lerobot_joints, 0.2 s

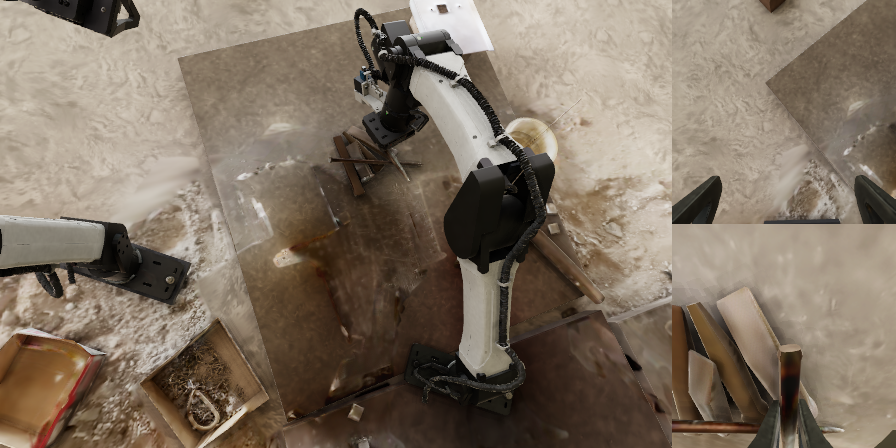R joints 35 142 128 -79 1 -16, 383 -56 34, -4 -5 -100, 78 -63 -1, 13. L joints 12 78 98 -83 7 12, 282 361 297, 46 -2 -89, -2 -100 1, 94. Camera 7 3 701, 27 -3 -96, 31 -94 11
{"right_j1.pos": 34.7, "right_j2.pos": 142.1, "right_j3.pos": 127.8, "right_j4.pos": -79.2, "right_j5.pos": 0.5, "right_j6.pos": -16.2, "right_grip.pos": 14, "left_j1.pos": 11.9, "left_j2.pos": 78.0, "left_j3.pos": 97.7, "left_j4.pos": -82.8, "left_j5.pos": 6.7, "left_j6.pos": 11.7, "left_grip.pos": 100}

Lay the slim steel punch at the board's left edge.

{"right_j1.pos": 34.6, "right_j2.pos": 140.9, "right_j3.pos": 127.1, "right_j4.pos": -78.9, "right_j5.pos": 0.4, "right_j6.pos": -15.8, "right_grip.pos": 0, "left_j1.pos": 11.9, "left_j2.pos": 78.0, "left_j3.pos": 97.7, "left_j4.pos": -82.8, "left_j5.pos": 6.7, "left_j6.pos": 11.7, "left_grip.pos": 100}
